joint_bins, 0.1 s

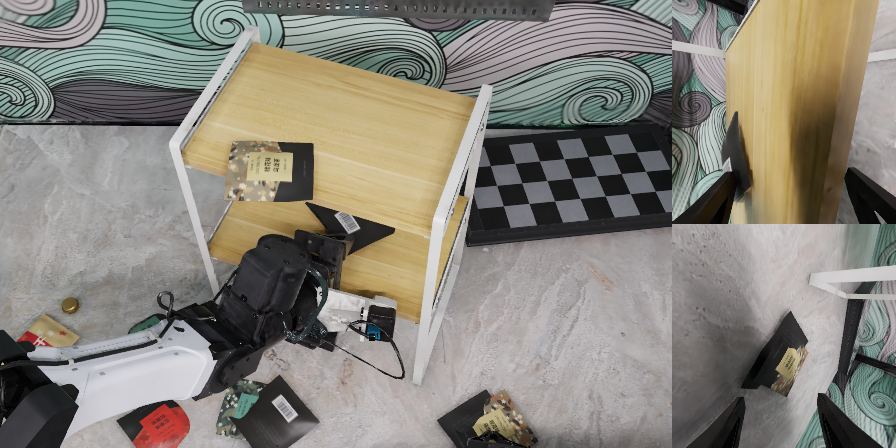R joints 71 71 23 -35 47 -12, 169 -183 49, 73 -14 -67, 66 -11 74, 59. L joints -41 98 55 13 -1 75, 371 -8 141, 68 -53 -51, -54 10 -84, 90. Camera -126 0 924, 59 0 -81, 0 -100 0

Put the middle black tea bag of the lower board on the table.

115 117 126 131 125 113 171 125 123 122 128 125 127 254
